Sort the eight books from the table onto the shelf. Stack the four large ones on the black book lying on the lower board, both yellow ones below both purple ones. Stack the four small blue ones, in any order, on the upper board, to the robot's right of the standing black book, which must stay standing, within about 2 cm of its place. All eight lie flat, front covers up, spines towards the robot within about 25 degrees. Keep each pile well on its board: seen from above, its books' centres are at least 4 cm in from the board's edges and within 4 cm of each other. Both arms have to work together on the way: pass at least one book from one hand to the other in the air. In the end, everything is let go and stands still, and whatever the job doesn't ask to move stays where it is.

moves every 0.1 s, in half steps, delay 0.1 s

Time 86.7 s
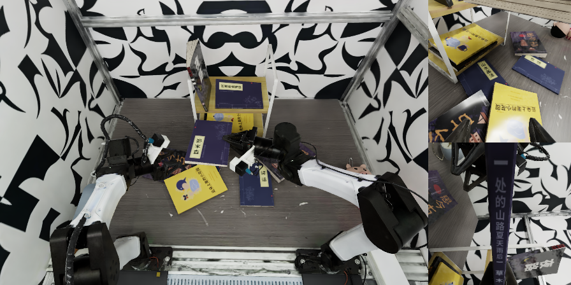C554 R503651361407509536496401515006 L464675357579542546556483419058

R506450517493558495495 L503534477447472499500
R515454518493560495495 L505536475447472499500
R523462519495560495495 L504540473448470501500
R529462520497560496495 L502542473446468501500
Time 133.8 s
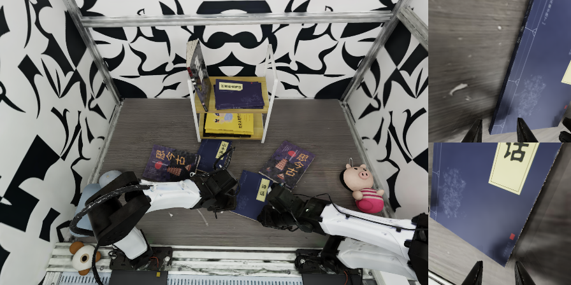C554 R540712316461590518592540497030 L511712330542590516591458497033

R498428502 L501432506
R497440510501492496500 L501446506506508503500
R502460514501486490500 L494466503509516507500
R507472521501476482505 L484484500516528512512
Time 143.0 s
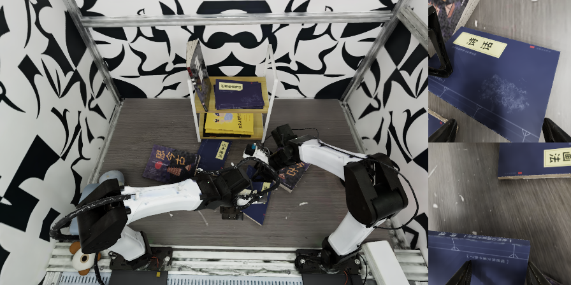C554 R533700355436577501524519595051 L519693327544586526498529404086

R467436448509484563500 L514446526506488473500
R471436450509484561500 L513450524504490473500
R473436451510482561500 L515454522500496474500
R476438455512482559500 L515456522496498474500
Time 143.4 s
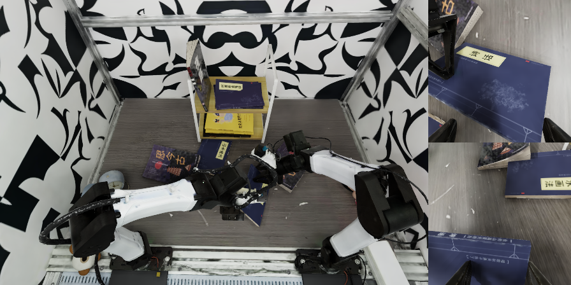C554 R533695352421561506520516597051 L521689325550584521498525403086

R480444456512484557500 L517462522489504475500
R484446458512484555500 L519466522485510476500
R485456462506486542500 L519472524481518480492
R483464464500486528500 L522480525482522484492
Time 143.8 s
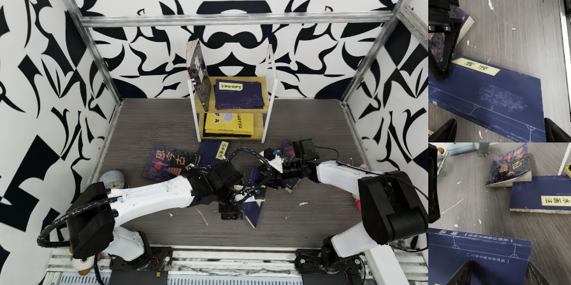C554 R535693350412546510517513598051 L521688323557582504492510401082

R481468466497486521500 L520486526486520488494
R481470464496486517500 L515488524488516489500
R481472464496486517500 L513488524490516489500
R481472466496488517500 L513490522488516489500
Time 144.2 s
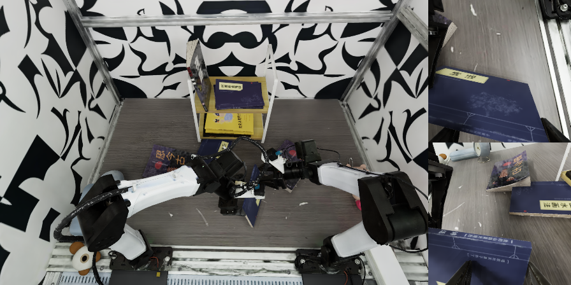C554 R534693350411545510517512598051 L522689322557582490483500402079

R481472468498488514500 L511492523488516489500
R481474468498488514500 L511490523495510491500
R482476472498488514500 L510486525501504490500
R484482474496488513500 L510484529507500489500
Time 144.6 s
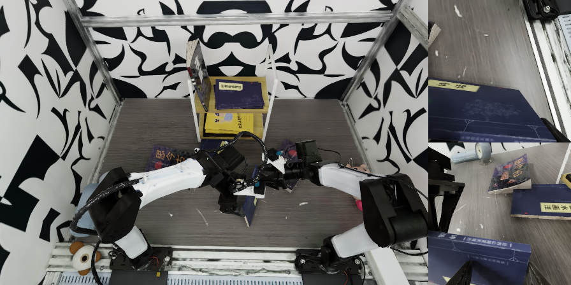C554 R534691349410543510516512598051 L522690321555581479475491403079

R485484476496488513500 L511484533509498489500
R485484480497490510500 L513484535509496489500
R487486482497492508500 L515482538511496488500
R490488483499492508500 L518482540512494488500
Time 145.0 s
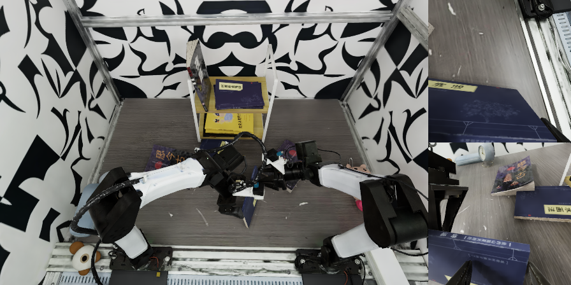C554 R534691348410542508515514598051 L521690320554581476474489404079

R490486485499492508500 L518482542512494486500
R490486487499492508500 L518482544512494486500
R490486487499492508500 L518482544512494486500
R491486491501494508500 L520490542500500488500
R493486495503494506500 L522498541487504492500
R494488499505496505500 L523502535481490497504
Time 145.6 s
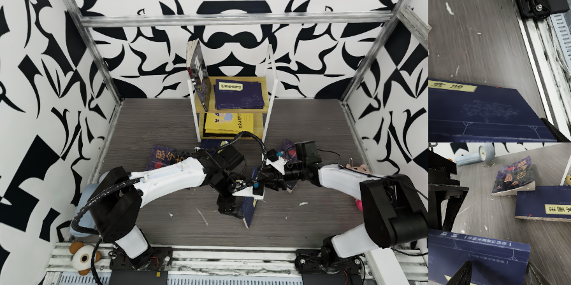C554 R534691348410542508515514598051 L521691320553580470473483405079

R496490501505496503500 L525500533484474500500
R499492506504498501500 L522494529489460506508
R504494514 L524490525485450510506
R512492529506498499500 L527490520482446513500
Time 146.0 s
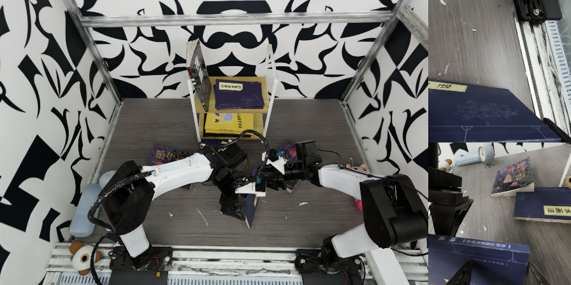C554 R534691348409541508514513598051 L523692319551579466484470406088

R518490546506500497500 L527488517480444513500
R530486571 L530488524482442513489
R542486587503504495500 L530490524479442511489
R548486600505506493500 L523494523477444511481
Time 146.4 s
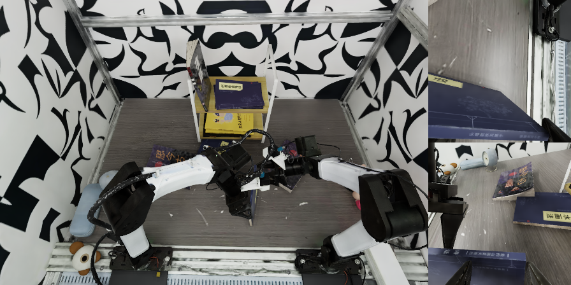C554 R534687354408538504510514598051 L526691321552581473510462408078

R553490604507508491500 L519500524476446513487
R546500582507508489500 L513504518479458511493
R542506573506508487500 L511510519479460511487
R539510565506510487500 L506512515481462511487
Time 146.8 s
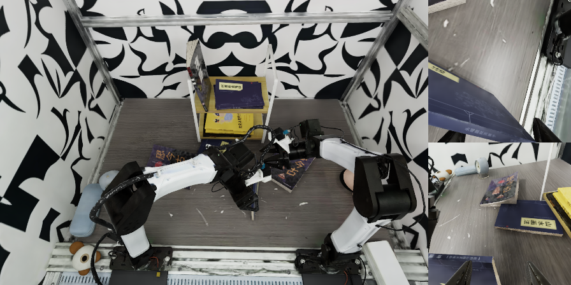C554 R538682365407536505510513599051 L529691324554581477531456416061

R538510569506510487500 L506510515481464509492
R534514556506512487500 L506510517479458509486
R530520544506510485500 L507508519477454511487
R529522532504510485500 L505508520475450511481
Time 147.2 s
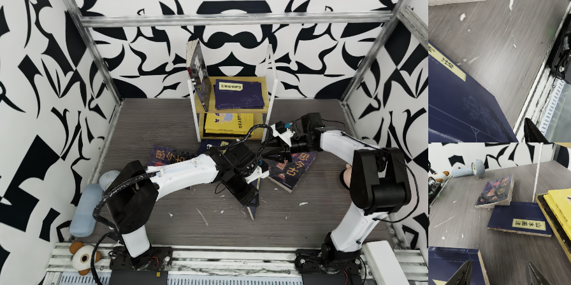C554 R540681370407536505510512599051 L530693326553582481549451427041

R527522533506510485500 L501510522475446510487
R527522535506510485500 L497510521473444510492
R527520537508510485500 L495512521473444510500
R525520533506510485500 L492514513479458507500
